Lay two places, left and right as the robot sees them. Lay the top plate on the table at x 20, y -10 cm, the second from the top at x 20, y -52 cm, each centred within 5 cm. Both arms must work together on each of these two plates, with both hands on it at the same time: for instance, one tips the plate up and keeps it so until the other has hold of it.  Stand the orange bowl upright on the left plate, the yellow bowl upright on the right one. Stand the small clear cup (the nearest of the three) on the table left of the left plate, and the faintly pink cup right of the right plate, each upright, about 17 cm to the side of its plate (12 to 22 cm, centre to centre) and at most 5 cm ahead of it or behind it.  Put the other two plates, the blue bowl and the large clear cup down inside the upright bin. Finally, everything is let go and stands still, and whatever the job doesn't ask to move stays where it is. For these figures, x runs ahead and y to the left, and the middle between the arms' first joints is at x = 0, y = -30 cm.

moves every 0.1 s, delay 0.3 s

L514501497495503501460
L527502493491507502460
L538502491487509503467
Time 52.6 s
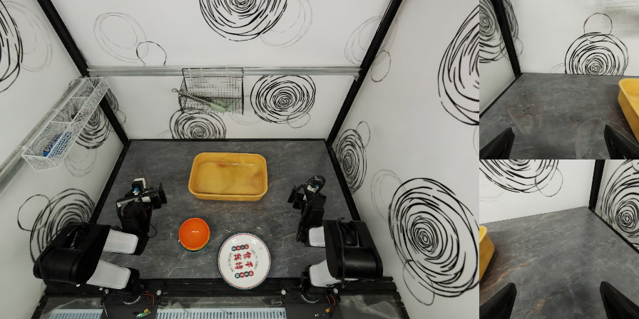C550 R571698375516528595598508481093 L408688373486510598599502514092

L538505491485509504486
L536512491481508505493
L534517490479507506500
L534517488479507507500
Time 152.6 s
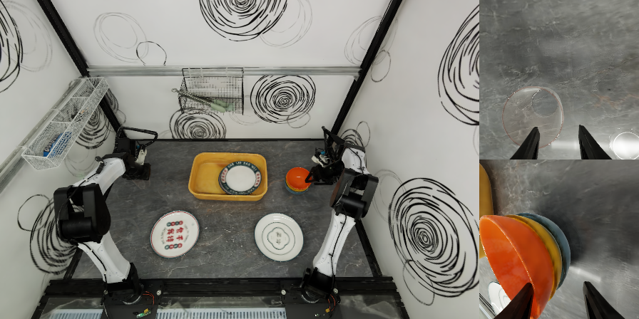C550 R581710390450586512586548513056 L394701393493590542600507501039

R495498507505501499500 L501519505
R496498505504501499500 L502517503497502499500
R497495503504501499500 L502516501497502499500
R498494502503500499500 L502515500497501499500
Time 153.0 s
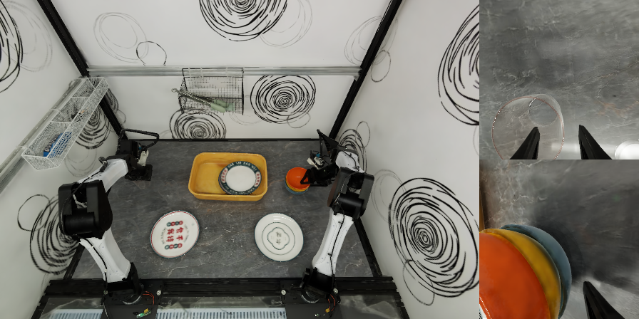C550 R579715392451586514587547513056 L394704395493590543600507501039

R499492500 L501515500497501499500
R500491500 L501515500497501499500
R500491500 L502513499497501500500
R500491500 L502508499
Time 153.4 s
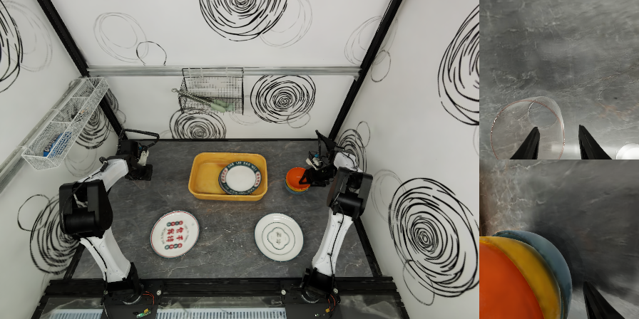C550 R578716393451586515587547514056 L394705396493590543600507501039

R500491500 L502503500499501500460
R500492500 L501500501500501500460
R500496500501500500460 L501500501500501500483
R499500499500500501460 L501500500499501500495
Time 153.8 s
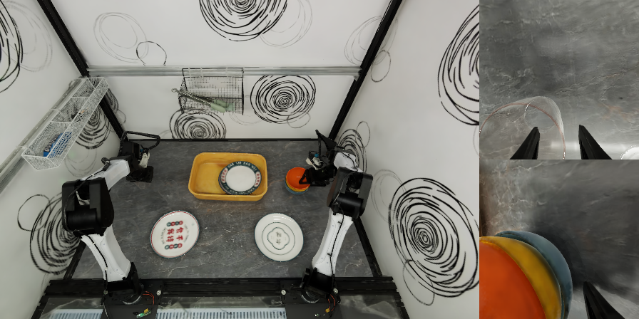C550 R578715393452586516587547514056 L394708395494591541600506501028

R499502499499500501463 L501500500499501500495
R498502498499500502476 L501500500499501500495
R498501498499500502476 L501491500
R498501498499500502476 L501483500
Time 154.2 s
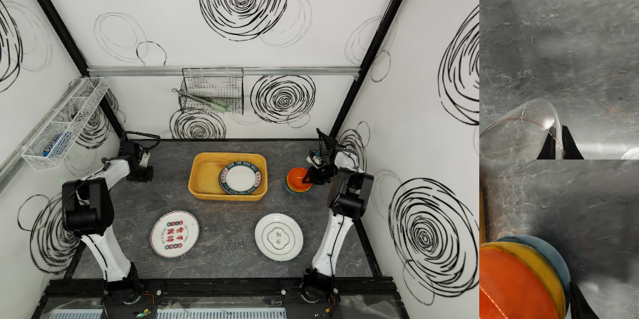C550 R578713394453586517588545515026 L394708396494591541600507500005

R498490498 L501474500
R498479498 L500467502
R498475498 L500472502
R498471501 L500479500
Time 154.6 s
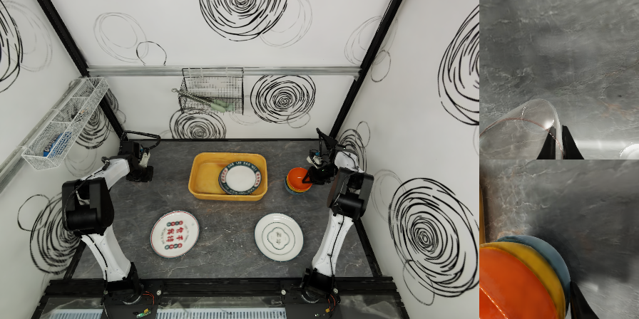C550 R578713394453586517588545515025 L394707395494592539600506500005

R499470506503500501490 L500484499
R499470508505500501490 L500484500503499500495
R499470508505500501490 L500483502504499500495
R498470507505500502490 L500483503504499500495
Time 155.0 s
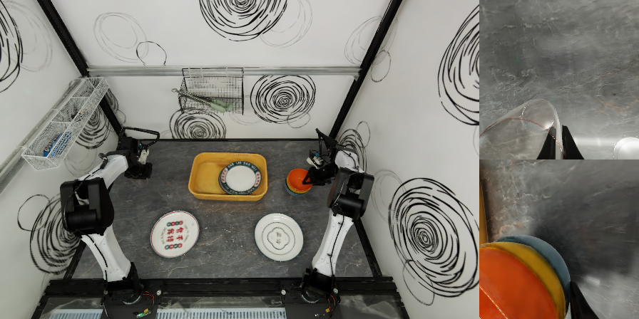C550 R578712391453587513588546513025 L394703395494593537600506500005

R499468508505500502490 L499483503504499500495
R498471508506500502490 L499484504504499500495
R498474508506500502490 L500487503504500500495
R498477507505500502490 L500493502
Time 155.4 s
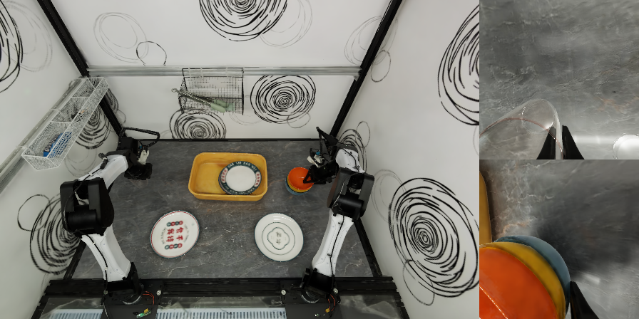C550 R578710391453587512588546512025 L394703395494593537600506500005

R498477507505501502490
R498477508506501502490 L500503500
R498477508506501501490 L500503500
R498478508506501501490 L500503500
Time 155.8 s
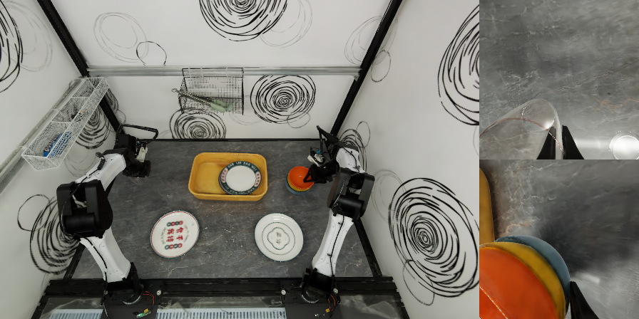C550 R578709391453587512588546512025 L394699395494591540600506500005

R498480507505501502490 L500503500
R497485505504500502490 L500503500
R497493503502500503490 L500503500
R497499500 L500503500
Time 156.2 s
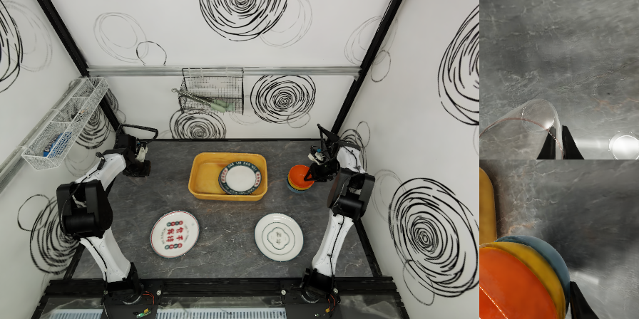C550 R579705393454587515589544514025 L394699395495591540600506500005

R498502500 L500503500
R499502500 L500503499
R500503500 L500504499
R500503500 L500504499
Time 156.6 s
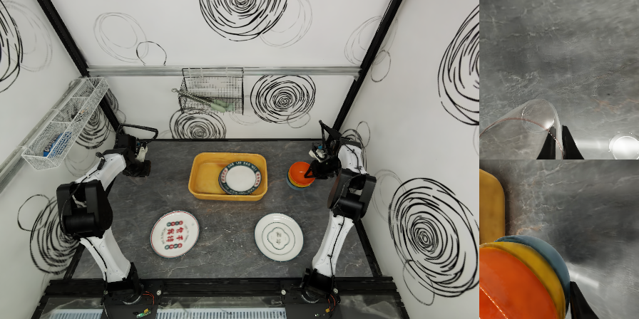C550 R578702393452586517588546515025 L394698396494591541600506500005

R500503500 L500504499
R501503500 L500504499
R501503500 L500504498
R501503500 L501504498
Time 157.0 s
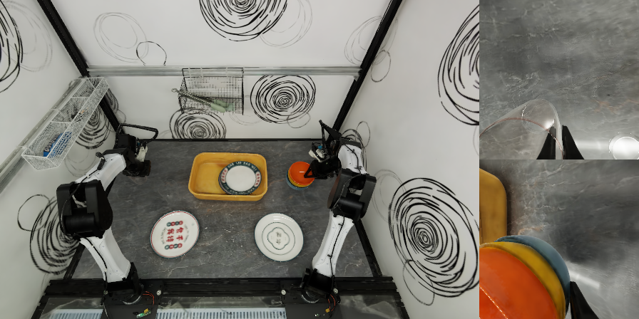C550 R578702393452586517587546515025 L394698396494591541600506500005

R500503500 L500503499
R500503500
R500503500
R500503500
R490493500499506499490 L505488497499503500495
R479483500498511499490 L511475493499506501495
R469473499498515499490 L517464489499509501495
R464463501499517498490 L520453487501511501495
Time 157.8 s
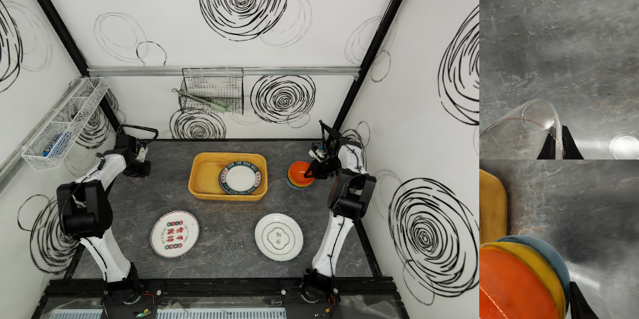C550 R578702393452586517588546514025 L394699395495591540600506500005

R465461504500518496490 L525448483502512501495
R469465504500520496490 L527447480503512501495
R471473505499522495490 L530454477502512501495
R472478505498522494490 L532461475501512501495
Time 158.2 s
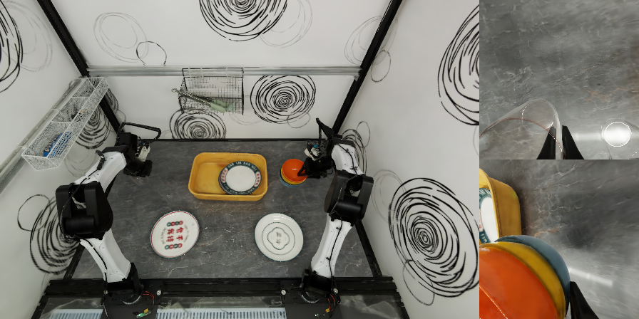C550 R565694392452586520587548501025 L399692392498592538599506491005

R471481507499523493490 L534469473500511501495
R470482509501523493490 L534473472500511501495
R469485510502523492490 L535478470500511501495
R470487513503524492490 L534485468500511501495
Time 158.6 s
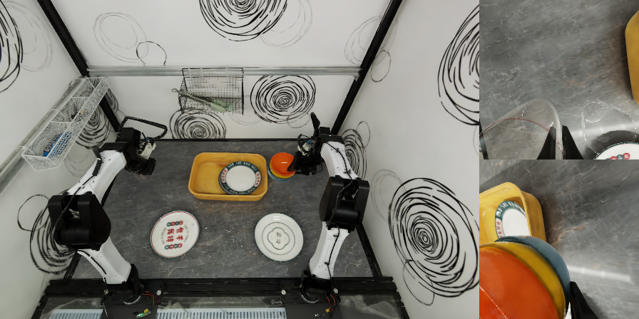C550 R553687391457587523586547483025 L409683386502592539598507480005

R470491516505524492490 L533492466499510501495
R471494518506525492490 L533495467498510501495
R472497519508525492490 L532495469499509501495
R472499522509526492490 L532494470499509501495
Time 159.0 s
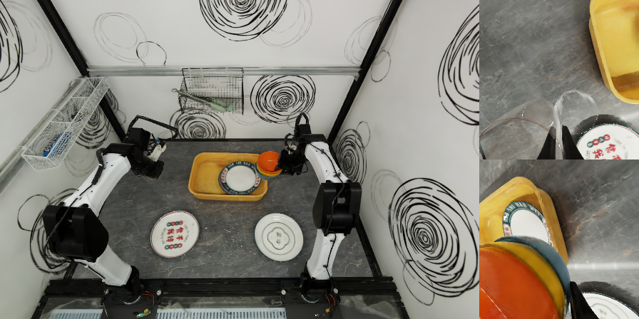C550 R538685389463590523584543465025 L421678378507592539594507468005

R473502524510526492490 L531494469500508501495
R474504526511526493490 L530494469500507501495
R475512529512526493490 L529494469500507501495
R477520530511526492490 L529494470500506502495
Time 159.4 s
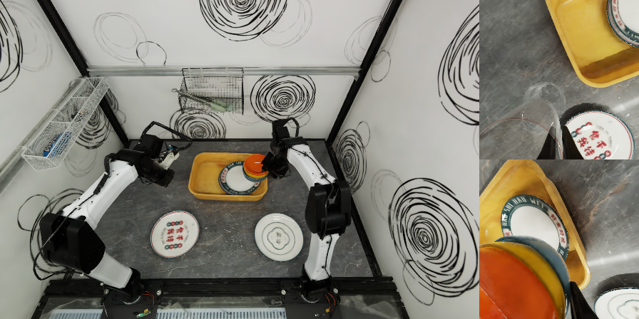C550 R525689387471593523578536449025 L434678370512593536589506455005

R478527530510526492490 L528496471500506502495
R479531531510526492490 L528497471499506502495
R484527531512522493490 L527500471499506502495
R488522532514517493490 L526500471500506502495
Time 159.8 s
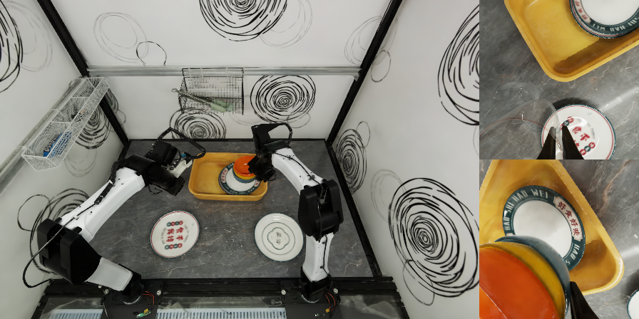C550 R514694386479594525568533435025 L447677361515593534583506445005

R495516532515513494490 L526503471500506501495
R499513532516510494490 L526503473500506501495
R503511531515507494490 L526505476501506501495
R504511530515506494490 L527507478502506501495
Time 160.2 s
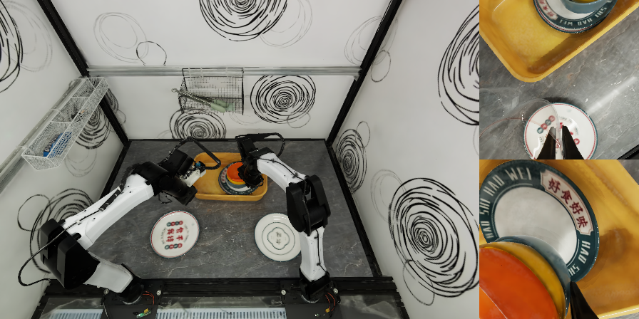C550 R507703386484596524561529426025 L457679353518594531577506437005

R504506530515505494490 L527511478502506501495
R504502529515504493490 L527514480501506501495
R504499529515504493490 L527517482501506500495
R505499528514504493490 L527520483501506501495
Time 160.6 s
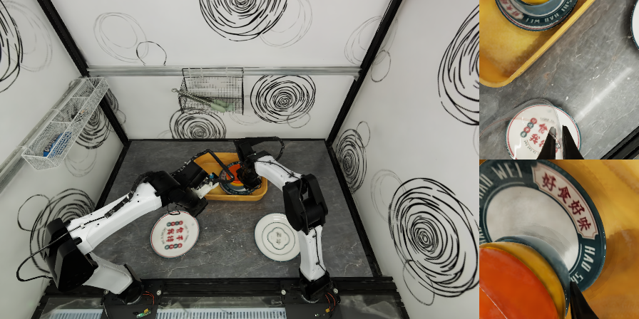C550 R506708386484596525558529424025 L468682343521594527569506428005

R505499528514504493490 L527523483501506501495
R505499527514504493490 L528524484501506501495
R505498526514504494490 L528524485501506500495
R506498523512504494490 L528524485502507500495
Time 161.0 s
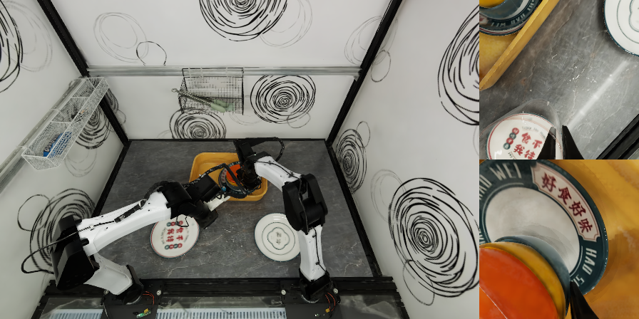C550 R506708387485595526558530424025 L478688335523594524561505421005

R507497518510503495490 L519516491502504500495
R507496514507503496490 L517515493502503500495
R505496509505502497490 L515514494502502500495
R504496506503502498490 L514516493502502500495
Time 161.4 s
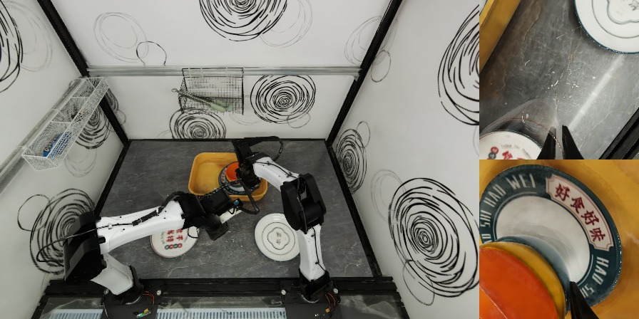C550 R506708391488594533557534426025 L487696329524595521552505415005

R502497504 L509514494
R501497502 L505513497
R500498501 L503511501
R499498501 L502512501
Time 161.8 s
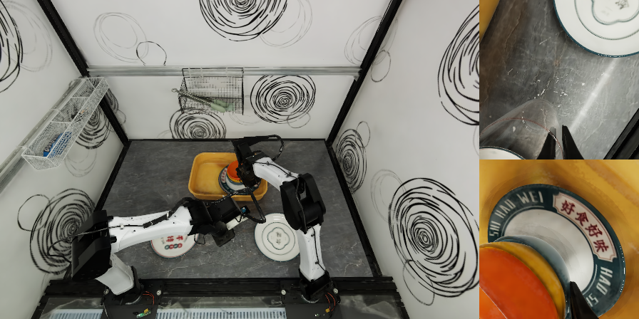C550 R507708393491593537557535426025 L491700326526595520549505413005

R499498501 L502512500
R499498501 L501512500
R499498501 L501511500
R499498501 L501511500
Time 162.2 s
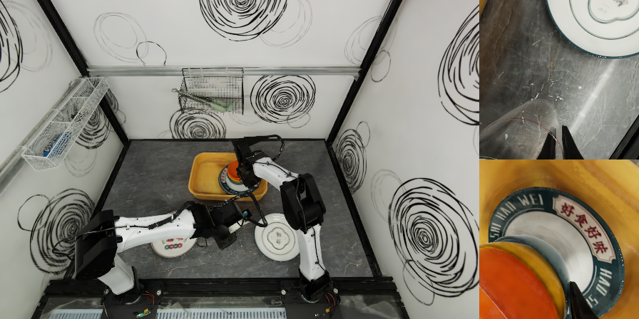C550 R508708393491592537557535426025 L492704325526594520549505413005

R499498501 L501509500
R499498501 L500507501
R499498501 L498504502
R499498501 L498503502
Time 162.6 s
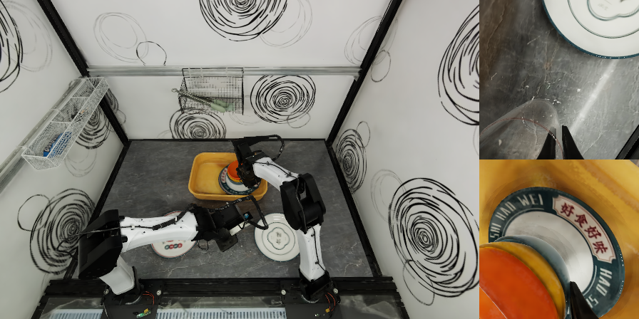C550 R508708393491592537557535426025 L493707325527594520549505413005

R499498501 L497503501
L497503501
L497503501
L497502501
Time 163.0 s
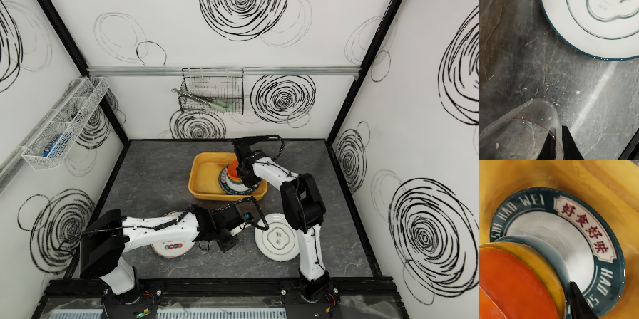C550 R507708394491592538557536426025 L494707325527594521549505413005

R501501498
R500501498
hold
hold
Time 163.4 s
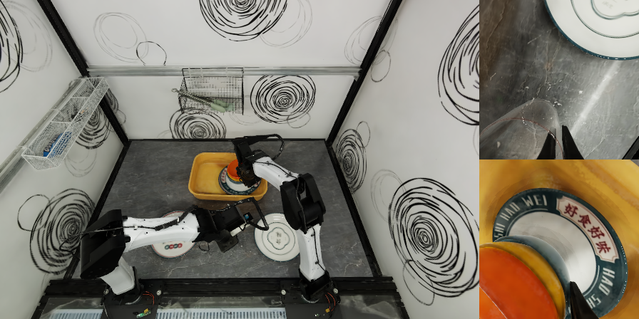C550 R507707394491592538557536426025 L493708325525594522550506414005

R500501499500499500532 L500500499499500500518
R500501499500499500532 L500500499499500500518
R500501499500499500526 L500500499499500500514
R504506492497499498500
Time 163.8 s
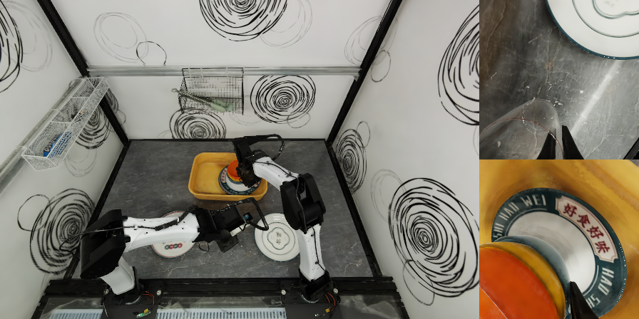C550 R507707394491592538556536426030 L493708325525594522550507414008

R506509489495499497500
R506509489495499497500
R505508489495499497500
R506497486496499498500 L497488497
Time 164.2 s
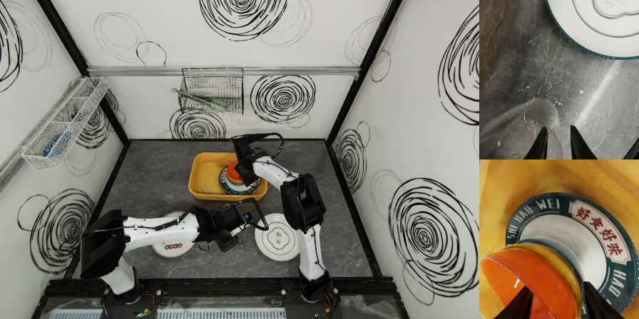C550 R506705396489590542556540427056 L493708325525594522550507414022

R506486483497500498500 L494477494
R506475482 L490467495
R504467482 L490457498
R503465484 L483459508503500496500
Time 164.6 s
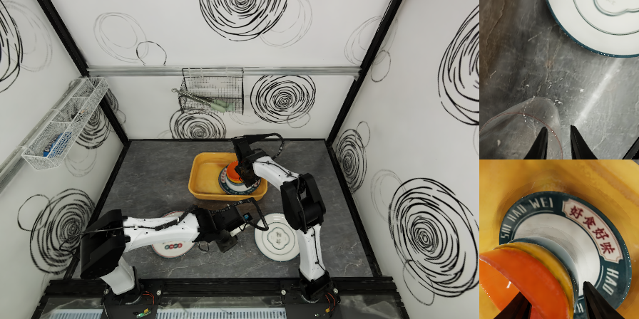C550 R508706394491592538557536426056 L491708325523595521550507414022

R502466487 L476467516503500497500
R501465492 L468477525504500498500
R501462496 L465483528504501498500
R506467489500499499500 L465488527505502498512
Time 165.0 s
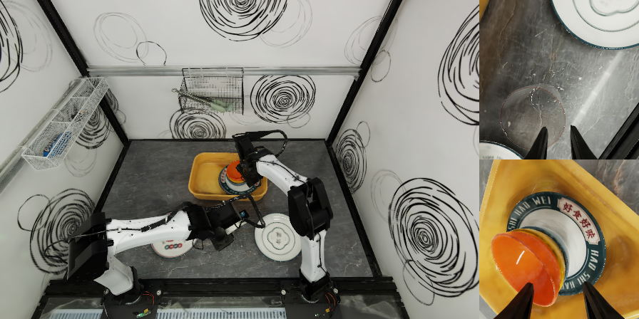C550 R509696389491592538557536426056 L487698326525594522552506415022

R512473481500498499500 L467490527505503498512
R519485470500491496500 L472489530506503497506
R524496465501486493500 L476488534507503496500
R524507462501482491485 L486488538508504496500
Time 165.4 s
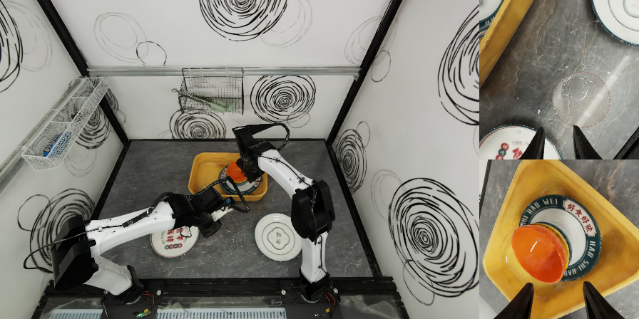C550 R510685387490592539558537427056 L475695336524593526556509418033

R519509465502480491485 L494487541508504496500
R510507468504478492491 L507487544508504495500
R504505469505478493500 L518487548508504495500
R495505467506477493500 L528486548509503494500
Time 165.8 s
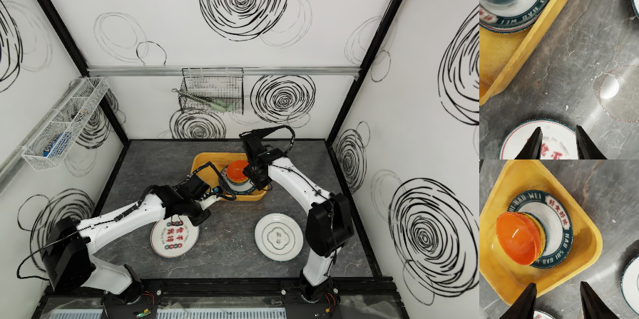C550 R517685373492593537571531437042 L466694346524592530558511419033

R489506466505477492500 L532485546510502494500
R485506467505478491500 L535485543510501494500
R484507470506479491500 L537485542510501494500
R483507470506480491500 L538485541510500494500
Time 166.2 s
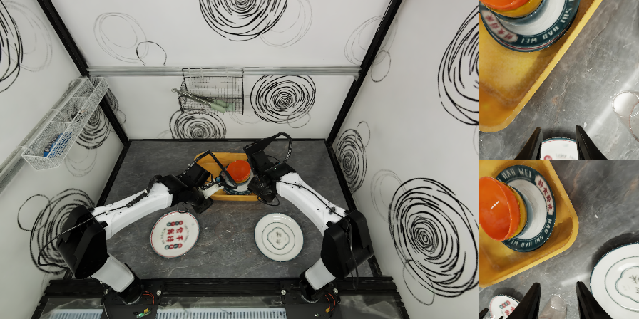C550 R518686359489592537585528456041 L472694359526591533558513419033

R482507471506481491500 L539485541510499495500
R481507472506482491500 L540485539510499495500
R481508472506482490500 L541485538510498495500
R482510475505484490500 L538486535509497495500
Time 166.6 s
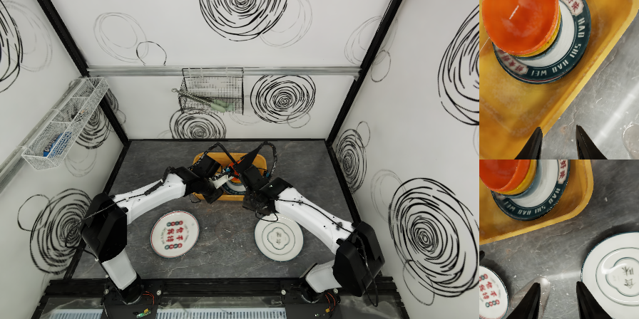C550 R513688348487592537594523476041 L480694369528589537558515420033

R485510480505486491500 L534486530509497495500
R489510485505489492500 L529486525508497495500
R495509493504494494500 L519486518507498496500
R495509496503495495500 L518486517507498496500
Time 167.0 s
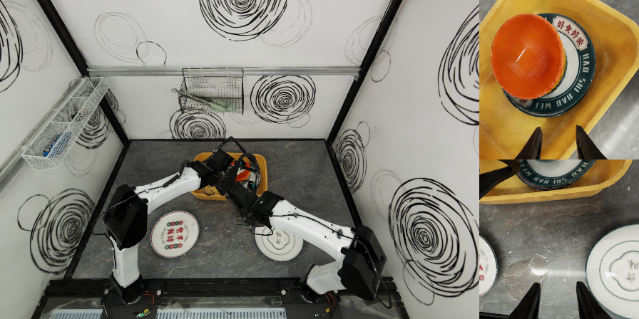C550 R504690336485591538599516500041 L493694380530586542559518421033

R494509499503496496500 L517486515506498496500
R493511497503495495500 L519487515506498496500
R493512497503495495500 L518488513506499497500
R494513498502496495500 L515488511505499497500
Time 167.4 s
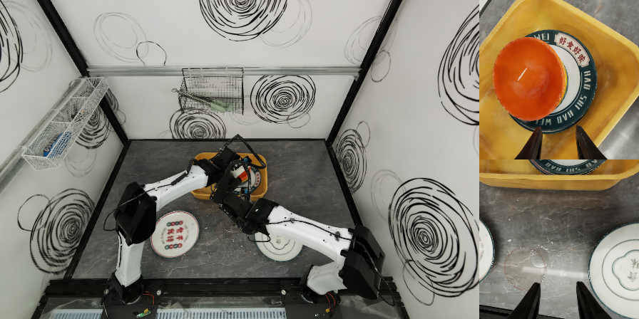C550 R502691333486591539599512508041 L497693383530584545561519423033

R495513499502497495500 L514488511505499497500
R495512500502497495500 L513488511505499497500
R495512499502497495500 L513489510505499498500
R497511500502498496500 L511490509504499498500
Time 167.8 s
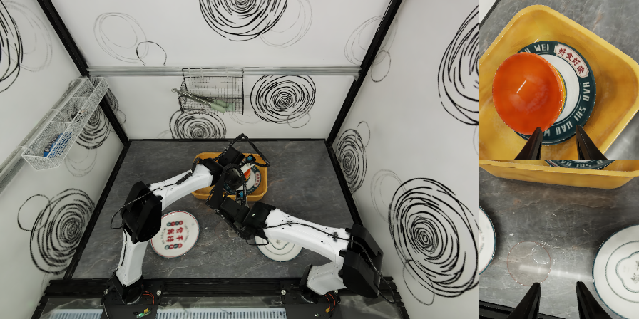C550 R500692330485591539599510514041 L501693385531583546561520423033

R498510502502499497500 L508490507504499498500
R500509503502500497500 L505490506503499498500
R500508504502501497500 L504490506503499498500
R500507504502501497500 L504490506503499498500
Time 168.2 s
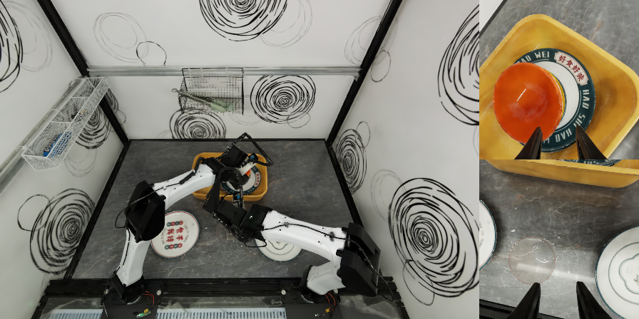C550 R499693329485591539598509517041 L503693386532582547561520424033

R500508503501501497500 L504490506504499498500
R500507502 L504491505503499498500
R501505502 L503494504
L504494503
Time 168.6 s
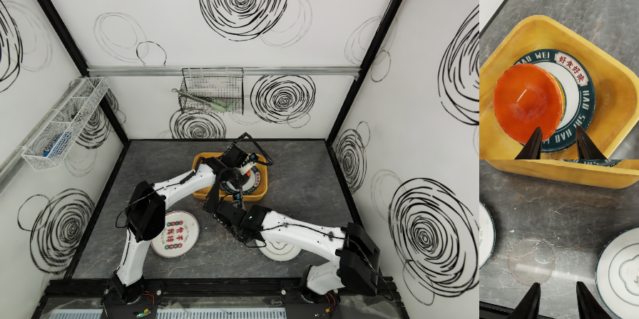C550 R498694330486591540598508517041 L504692386532582548562521424033

L503497502
L502500501
hold
hold
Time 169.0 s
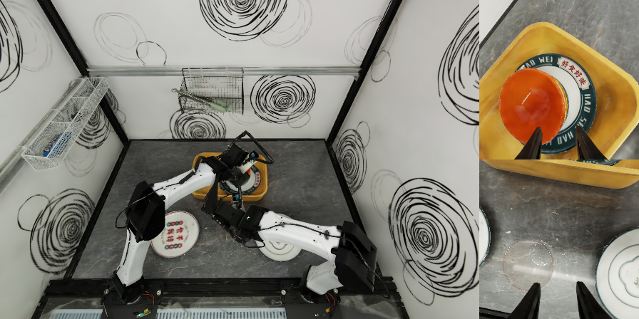C550 R499695330488591540598506517041 L504690387532581550563521425033

hold
hold
hold
R495509502 L503509502
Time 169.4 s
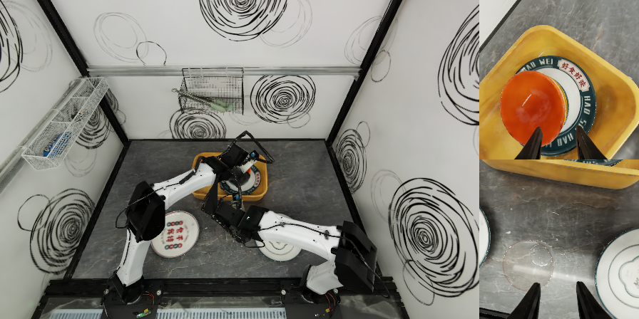C550 R499695330488591540598506517041 L505690387532580550563521425033

R490519504 L507518504
R489524507 L508522507
R491523509 L508521508
R492515509501500503500 L507514509
R492511510502500503500 L507506510
